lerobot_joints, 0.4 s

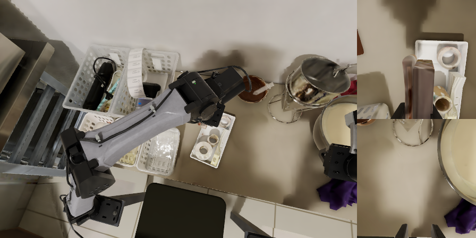R joints -8 70 70 -65 -3 -8, 273 -336 203, 41 0 -91, 0 -100 0, 26. L joints -46 129 124 -72 -8 -35, 359 -25 127, 26 -5 -96, -18 -98 0, 23. Camera 140 -34 671, 33 16 -93, 20 -98 -10
{"right_j1.pos": -8.4, "right_j2.pos": 69.7, "right_j3.pos": 69.6, "right_j4.pos": -65.4, "right_j5.pos": -2.6, "right_j6.pos": -7.6, "right_grip.pos": 28, "left_j1.pos": -45.8, "left_j2.pos": 128.8, "left_j3.pos": 124.4, "left_j4.pos": -72.3, "left_j5.pos": -8.1, "left_j6.pos": -34.8, "left_grip.pos": 25}

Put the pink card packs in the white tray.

{"right_j1.pos": -8.4, "right_j2.pos": 69.7, "right_j3.pos": 69.6, "right_j4.pos": -65.4, "right_j5.pos": -2.6, "right_j6.pos": -7.6, "right_grip.pos": 29, "left_j1.pos": -45.5, "left_j2.pos": 134.7, "left_j3.pos": 130.2, "left_j4.pos": -73.9, "left_j5.pos": -7.0, "left_j6.pos": -32.9, "left_grip.pos": 22}
